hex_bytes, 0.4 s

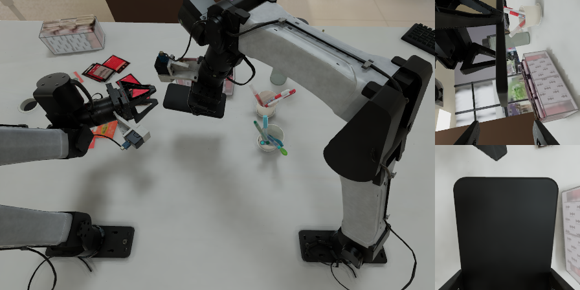R -44 420 335, -34 94 8, 13 -4 99, 76. L -164 416 340, 87 11 47, -17 98 7, 52. Camera 571, 1 90 44, 100 -1 0

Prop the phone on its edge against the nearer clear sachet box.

7FD7FE7FE8008008005E77FF800802803800805729
